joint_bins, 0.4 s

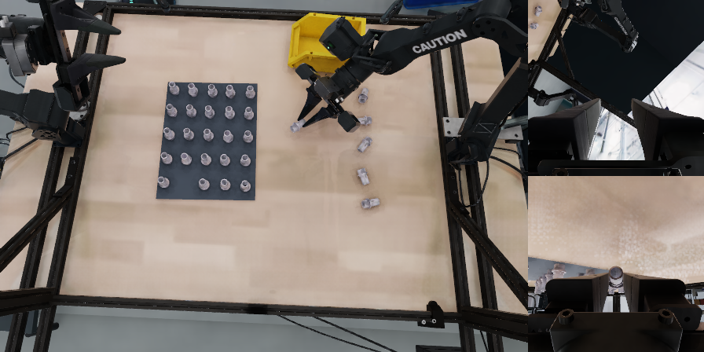R joints -27 102 45 -3 -47 -52, 51 -90 45, -50 63 -59, -79 -62 1, 15. L joints -1 28 45 -20 -1 55, -2 215 363, 0 -100 -6, 58 -5 81, 34. Camera -296 -3 768, 28 0 -96, 4 -100 1

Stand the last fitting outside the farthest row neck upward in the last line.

159 127 168 100 150 114 0 128 128 128 128 128 128 113
